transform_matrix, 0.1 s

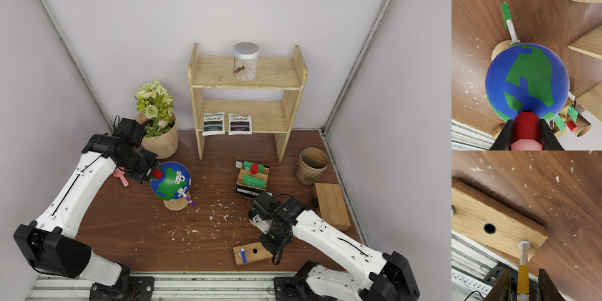R 120 -202 85, -1 0 -100, 66 -75 -1, 29. L 312 201 235, 28 -26 -92, 82 -43 37, 28. Camera -125 -42 883, 64 0 -77, 0 -100 0
right matrix: 0.750 0.662 -0.006 0.120 0.662 -0.750 0.001 -0.202 -0.004 -0.005 -1.000 0.085; gripper: 0.029
left matrix: 0.500 0.819 0.281 0.312 0.861 -0.435 -0.264 0.201 -0.094 0.374 -0.923 0.235; gripper: 0.028

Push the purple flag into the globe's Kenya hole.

right matrix: 0.752 0.659 -0.011 0.118 0.659 -0.752 -0.002 -0.204 -0.010 -0.006 -1.000 0.086; gripper: 0.030
left gripper: 0.014
